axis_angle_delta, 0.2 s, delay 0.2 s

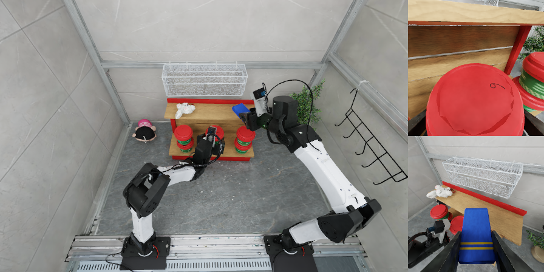R 410 -119 395, 81 46 -37, 49 -87 -1, 49. L 450 2 193, 92 -36 -17, -36 -93 -1, 94. Camera -118 64 879, 64 -1 -77, -1 -100 0

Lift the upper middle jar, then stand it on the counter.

right position: -1.0 -0.3 -2.2; rotation: -0.45 0.89 0.11 4.7; gripper: 0.6
left position: 0.0 0.0 -0.5; rotation: 0.18 0.87 -0.45 1.0; gripper: 9.4
